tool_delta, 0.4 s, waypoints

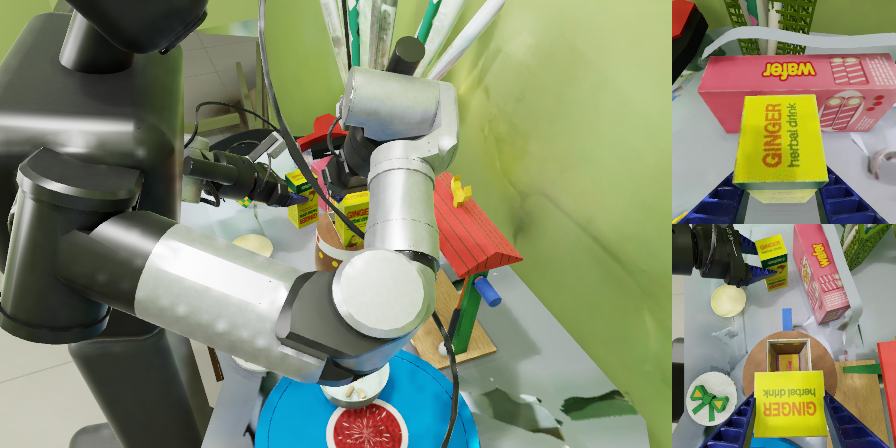R 31 547 684, -18 82 54, 95 1 31, 54. L -79 729 920, 71 53 47, 55 0 -83, 47. Camera 851, 0 67 75, 100 0 0

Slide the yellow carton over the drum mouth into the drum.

R483500515499499500459 L500500500500500500454
